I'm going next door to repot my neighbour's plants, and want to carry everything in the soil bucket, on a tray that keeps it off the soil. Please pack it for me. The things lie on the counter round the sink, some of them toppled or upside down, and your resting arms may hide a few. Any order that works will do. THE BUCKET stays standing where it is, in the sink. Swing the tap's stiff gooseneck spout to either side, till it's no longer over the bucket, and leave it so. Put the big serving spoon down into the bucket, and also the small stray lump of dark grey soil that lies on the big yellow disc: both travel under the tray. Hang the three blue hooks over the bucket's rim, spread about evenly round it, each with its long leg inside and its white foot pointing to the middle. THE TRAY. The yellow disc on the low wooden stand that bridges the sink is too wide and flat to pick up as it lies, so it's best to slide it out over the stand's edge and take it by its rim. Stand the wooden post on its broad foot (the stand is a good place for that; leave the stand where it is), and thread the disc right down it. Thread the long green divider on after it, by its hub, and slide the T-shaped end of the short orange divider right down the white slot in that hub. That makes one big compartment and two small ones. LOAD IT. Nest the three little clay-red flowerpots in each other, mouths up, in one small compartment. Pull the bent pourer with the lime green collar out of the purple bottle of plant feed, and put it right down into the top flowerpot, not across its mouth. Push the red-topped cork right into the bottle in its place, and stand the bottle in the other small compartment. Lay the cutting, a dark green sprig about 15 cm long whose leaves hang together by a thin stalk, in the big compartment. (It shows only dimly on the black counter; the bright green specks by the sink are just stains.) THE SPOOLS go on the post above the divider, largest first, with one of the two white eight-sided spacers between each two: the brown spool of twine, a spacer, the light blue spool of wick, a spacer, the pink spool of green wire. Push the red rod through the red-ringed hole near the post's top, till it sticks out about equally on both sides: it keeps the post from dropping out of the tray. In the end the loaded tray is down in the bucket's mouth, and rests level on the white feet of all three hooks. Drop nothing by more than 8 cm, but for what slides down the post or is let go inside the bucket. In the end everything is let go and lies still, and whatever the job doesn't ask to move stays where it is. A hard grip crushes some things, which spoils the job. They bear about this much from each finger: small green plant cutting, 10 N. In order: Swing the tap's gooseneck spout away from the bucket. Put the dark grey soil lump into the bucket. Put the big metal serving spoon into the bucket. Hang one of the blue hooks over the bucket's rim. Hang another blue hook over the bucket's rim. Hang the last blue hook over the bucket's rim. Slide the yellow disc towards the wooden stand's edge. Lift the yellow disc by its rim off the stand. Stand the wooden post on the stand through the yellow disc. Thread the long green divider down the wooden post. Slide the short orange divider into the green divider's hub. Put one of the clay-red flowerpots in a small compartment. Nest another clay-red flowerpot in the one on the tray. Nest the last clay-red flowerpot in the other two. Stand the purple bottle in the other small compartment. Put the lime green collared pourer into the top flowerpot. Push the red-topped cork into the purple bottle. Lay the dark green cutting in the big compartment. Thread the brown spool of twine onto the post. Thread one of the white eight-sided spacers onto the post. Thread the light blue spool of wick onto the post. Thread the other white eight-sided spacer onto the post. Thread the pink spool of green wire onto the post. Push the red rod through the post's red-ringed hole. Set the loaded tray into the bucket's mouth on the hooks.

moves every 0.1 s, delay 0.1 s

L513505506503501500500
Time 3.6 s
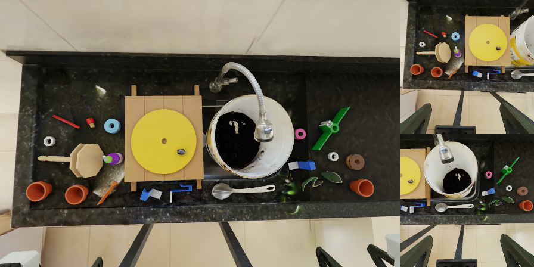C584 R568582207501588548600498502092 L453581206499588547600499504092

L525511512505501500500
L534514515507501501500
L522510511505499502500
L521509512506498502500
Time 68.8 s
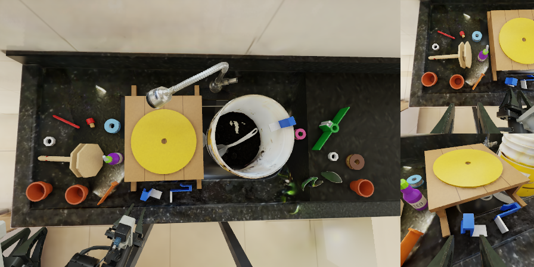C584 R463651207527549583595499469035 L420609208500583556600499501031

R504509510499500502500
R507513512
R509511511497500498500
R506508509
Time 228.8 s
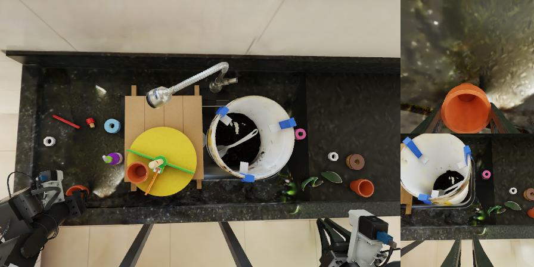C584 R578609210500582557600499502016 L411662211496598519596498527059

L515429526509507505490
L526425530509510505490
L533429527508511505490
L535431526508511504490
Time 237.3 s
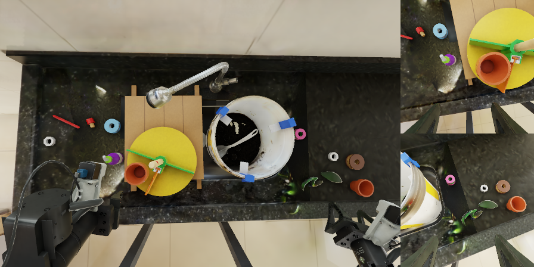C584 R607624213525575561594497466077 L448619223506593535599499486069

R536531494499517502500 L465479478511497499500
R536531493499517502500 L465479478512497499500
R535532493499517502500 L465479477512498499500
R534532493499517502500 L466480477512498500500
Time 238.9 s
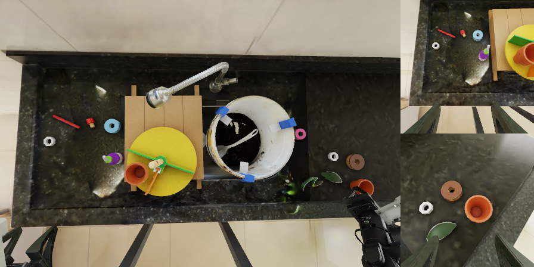C584 R644649214553570547566501425077 L420609208500583556600499501069

R522508501501508499500
R519505501501507498500
R517503501501506498500
R516502501501505498500
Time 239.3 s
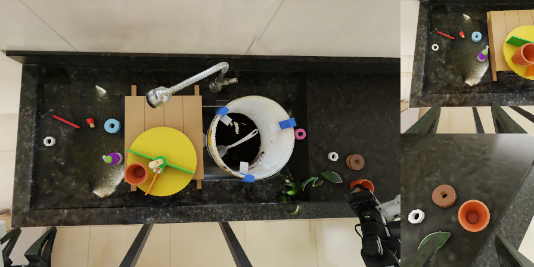C584 R648652214555570545562501422077 L420609208501582557600499500069

R513503500500504499500
R510504499500504499500
R508505499499503500500
R508503499
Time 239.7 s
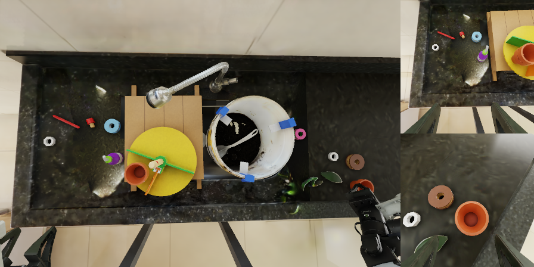C584 R649654214555571544561501421077 L420609208501582557600499500069

R508501499
R508499499
R507500499
R507500499
R507500500
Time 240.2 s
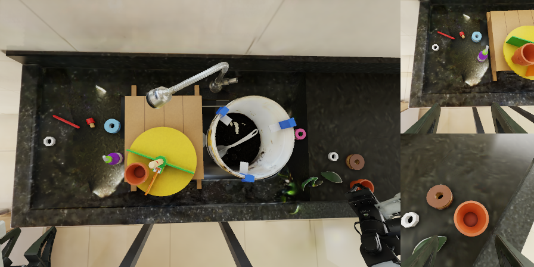C584 R650655214555571544561501421077 L420609208501582557600499500069

R506500499
R503500499
hold
hold
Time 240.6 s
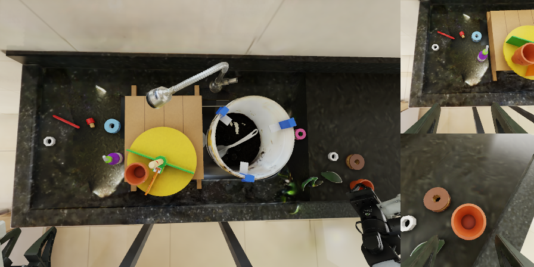C584 R651655214557571542559501419077 L420609208501582557600499500069

hold
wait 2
R505505504
R509510506
R509511506
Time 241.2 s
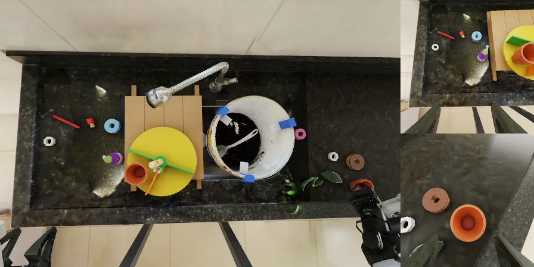C584 R652656215557571542559500419077 L420609208501582557600499500069

R508509505
R508505506
R508503507
R507504505
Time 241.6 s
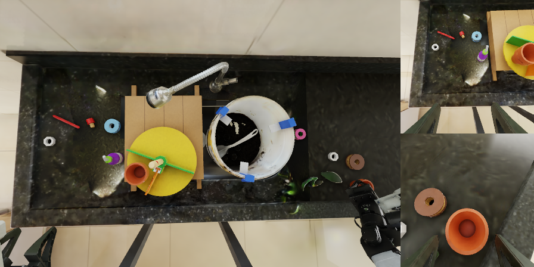C584 R655660216556572541559500419077 L420609208501582557600499500069

R506504505
R506504505
R506504506
R505502505
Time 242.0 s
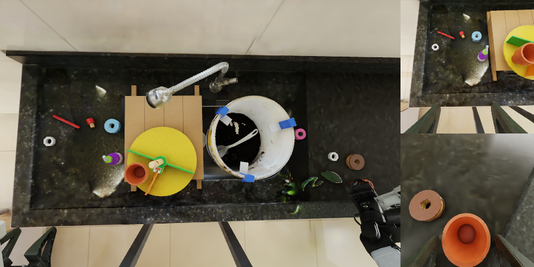C584 R656662217556572541558500419077 L420609208501582557600499500069

R503500503
R502498502
R501498502
R501498503
R501498503
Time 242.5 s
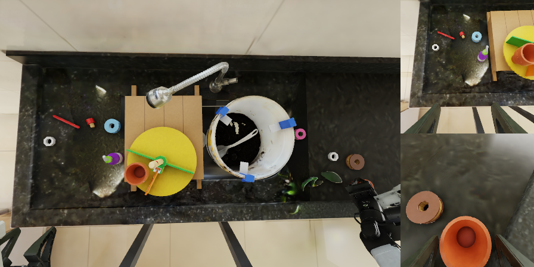C584 R657663218557571541558500419077 L420608208501582557600499500069

R500499502
hold
R499500501500500499460
R499500500500500499460
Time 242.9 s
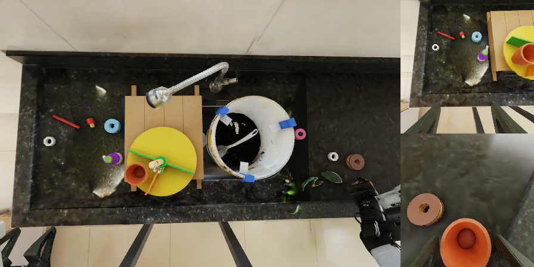C584 R658662218557571542558501419059 L420608208501582557600499500069

R499501500499500500460
R498502500499499500460
R498501500499499500460
R498501500
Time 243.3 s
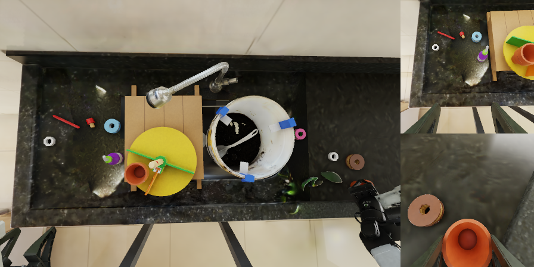C584 R658662218558570542558500419059 L420608208501582557600499500069

hold
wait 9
R497480500501500500490
R495460502501499500490
R482460500502496500490
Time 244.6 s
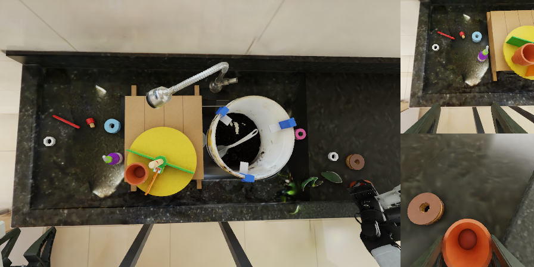C584 R655662216554574539559500419059 L420608208501582557600499500069

R475461502505494497490
R463472499504491499490
R465485500502491501490
R464486500502491500490
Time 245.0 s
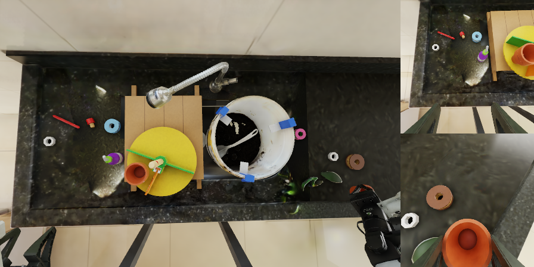C584 R647654215552573543563501422059 L420608208501582557600499500069

R460484499502490499490
R455481498502489499490
R468481502503491498490
R468482501503491499490
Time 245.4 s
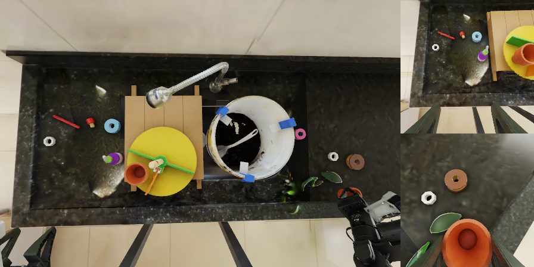C584 R635651213548574547570501428059 L420608208501582557600499500069

R463485498502491499490
R455485497502489500490
R466486500503491499490
R467486499503492499490
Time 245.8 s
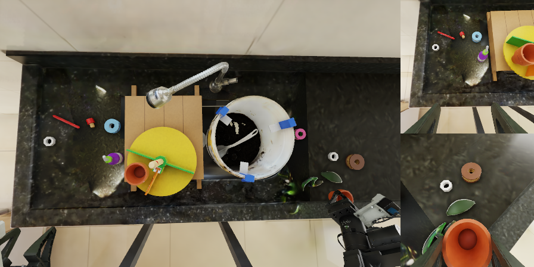C584 R624648212544574552576501435059 L420608208501582557600499500069

R462488497502491500490
R455486496502490500490
R467487498502492499490
R468487497502493499490
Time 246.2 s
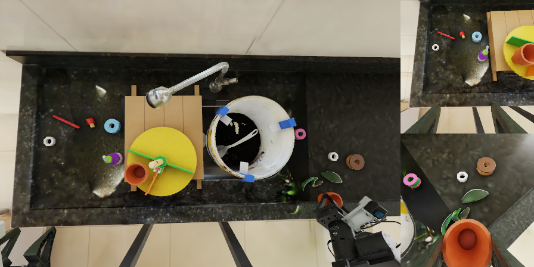C584 R612646211539574555581501441059 L420608208501582557600499500069

R464488494501494499490
R459487492501493499490
R460485493502493499490
R461486492502494499490
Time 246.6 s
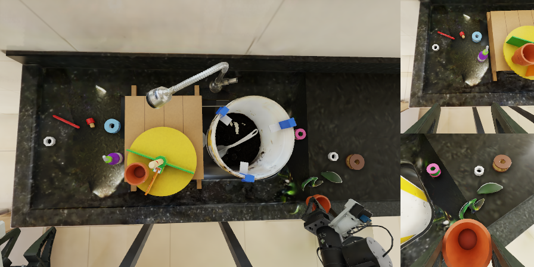C584 R599643209533574558587501451059 L420608208501582557600499500069

R460487492502494499490
R474490495502497499490
R474490495502497500490
R469491493501496500490
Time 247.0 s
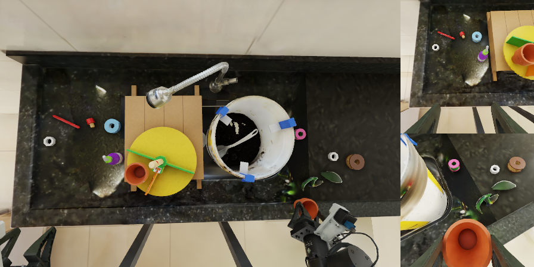C584 R587639208528574561591500458059 L420608208501582557600499500069

R461489492502494500490
R475490495503498500490
R477488496503499500490
R473485497503498500490
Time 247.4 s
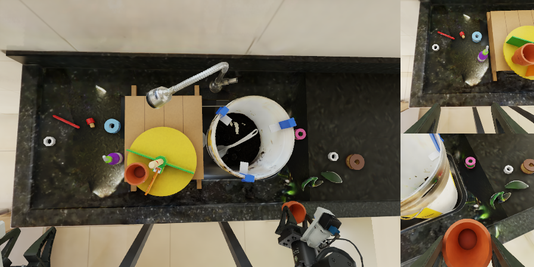C584 R576636206523574563594500467059 L420608208501582557600499500069

R466478499505496500490
R476477503506498500490
R475476503507499500490
R470474502506498500490
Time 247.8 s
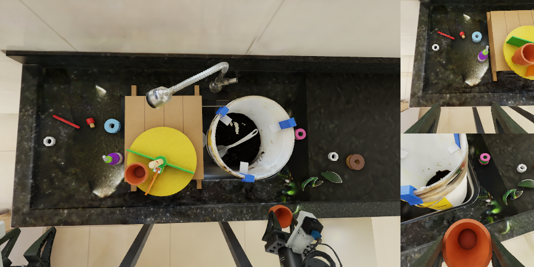C584 R565635204517575564597499475059 L420608208501582557600499500069

R464473501506496501490
R476474504507499501490
R476476503507500501490
R470478501505499501490
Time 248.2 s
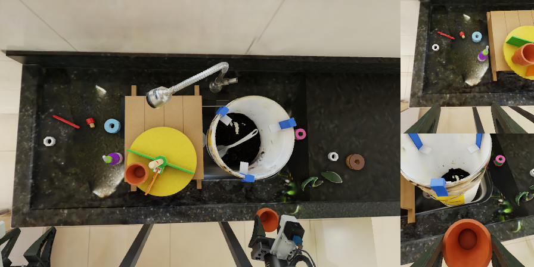C584 R553632203512575565599498484059 L420608208501582557600499500069

R463476500505497502490
R475478503505500502490
R476479503506500502490
R471479501505499502490
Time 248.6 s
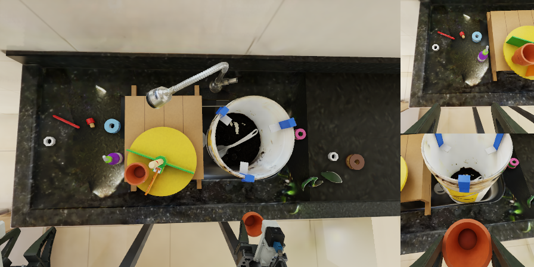C584 R542629202507575566600498492059 L420608208501582557600499500069

R462476500505497502490
R473478503505500503490
R473478503506500503490
R469478501505498503490
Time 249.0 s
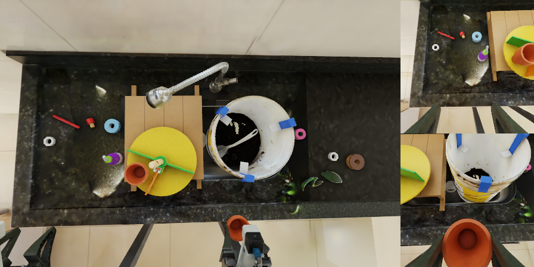C584 R532626200502575566600497500059 L420608208501582557600499500069

R461476499505496503490
R471478501505499503490
R471479504505499503490
R467479506504497503490
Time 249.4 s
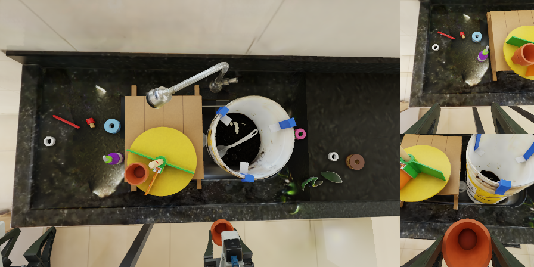C584 R520623199497574567600497508059 L420608208501582557600499500069

R459477506504495503490
R469479505504497503490
R469481508504496504490
R465482512503494504490
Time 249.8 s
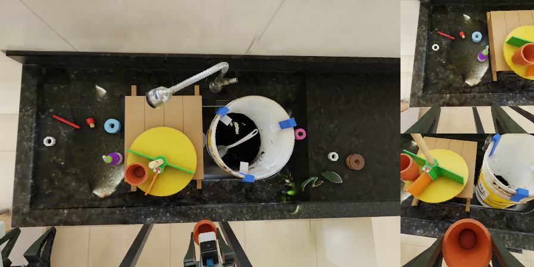C584 R510620200492574566599497515059 L420608208501582557600499500069

R456482514503492505490
R462484510502492505490
R465486516502491504490
R466487524503491504490
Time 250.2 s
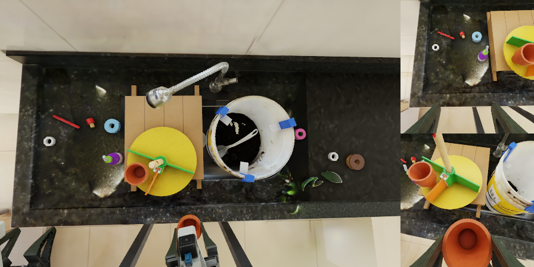C584 R499618205485574566597499522059 L420608208501582557600499500069

R463488531503491503490
R473489526502493502490
R471489526502492502490
R468487528503491503490
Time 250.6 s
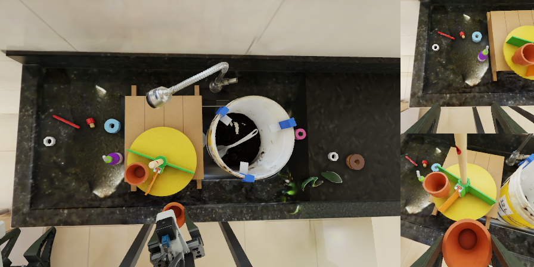C584 R490618213480574565595500530059 L420608208501582557600499500069

R462487532503490503490
R472488523502492502490
R470488523502491503490
R467486525503490503490
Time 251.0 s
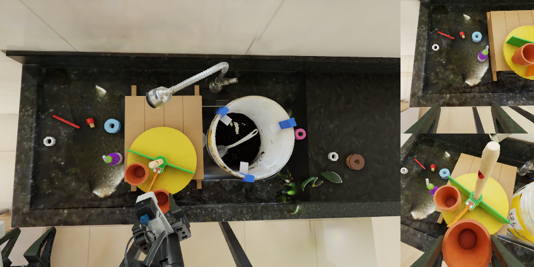C584 R481618221474574563593500538059 L420608208501582557600499500069

R464487528503490503490
R470489522502491503490
R474491518503492503490
R476491516503494503490
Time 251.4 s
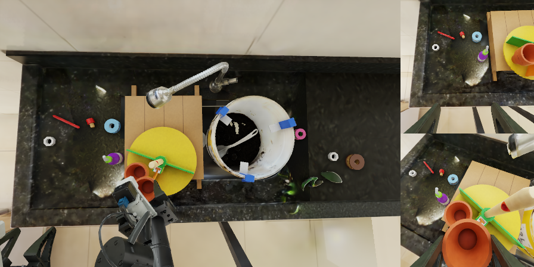C584 R472618228469573560589500546059 L420608208501582557600499500069

R478492515503495502490
R481492514503496502490
R484491512503497502490
R486490510503497503490
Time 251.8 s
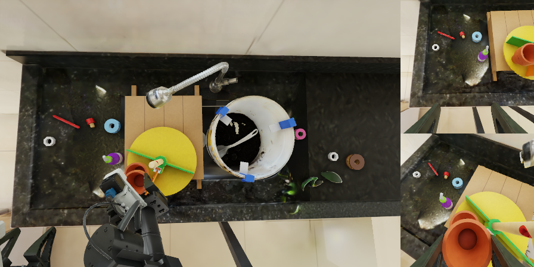C584 R467619231467573560587499550059 L420608208501582557600499500069

R487491510503498503490
R489491509503498503490
R491493508503499503490
R493495506503499503490
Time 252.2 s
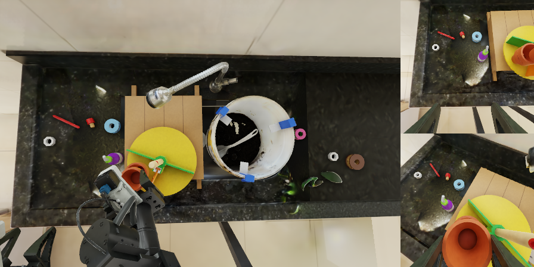C584 R466620233466573560586499551059 L420608208501582557600499500069

R494495506502499503490
R496496504
R497497504
R497497504
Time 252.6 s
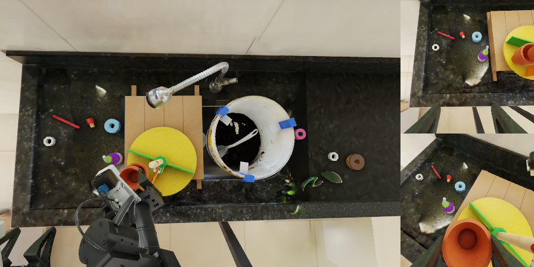C584 R465619233464572560586499552059 L420608208501582557600499500069

R497497504
R497497504
R497496504
R498495503
R498494502
